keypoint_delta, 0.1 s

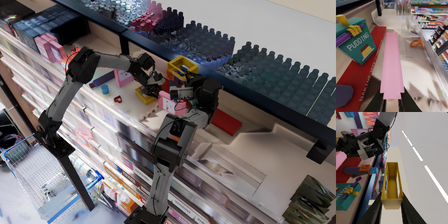R 75 729 828, -45 0 89, 0 -100 0, 36. L -31 939 916, 71 50 -49, -57 0 -82, 21. Camera 1023, 0 75 66, 100 0 0

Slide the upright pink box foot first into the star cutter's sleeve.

R500500500500464500500537500 L500478500512503521487503486
